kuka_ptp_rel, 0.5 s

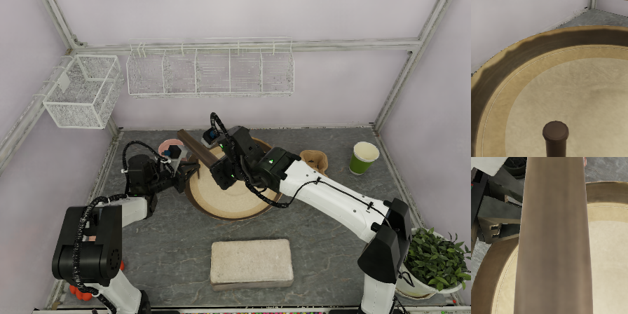R joints 51 108 105 -40 6 3, 345 97 264, 53 52 -67, 71 -71 1, 31. L joints 0 96 43 36 51 11, 418 174 179, 60 -77 -19, -78 -62 3, 9. Camera -115 37 877, 63 1 -78, -1 -100 -2

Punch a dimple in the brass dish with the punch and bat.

R: PTP_REL {A1 -0.01, A2 0.06, A3 0.21, A4 -0.45, A5 -0.03, A6 0.06}
R: GRIP(0.0)
L: GRIP(0.0)
